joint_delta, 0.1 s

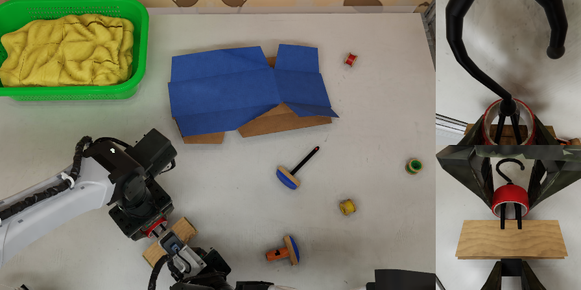R joints 85 93 38 6 32 29, 120 49 46, 57 51 -65, 68 -73 2, 22. L joints -39 95 59 -56 12 -81, 183 107 46, -17 -14 -98, 67 -75 -1, 48. Camera 14 -27 834, 40 1 -92, 0 -100 -1

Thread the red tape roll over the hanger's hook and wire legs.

R498499502514505500478 L483489487501576491457
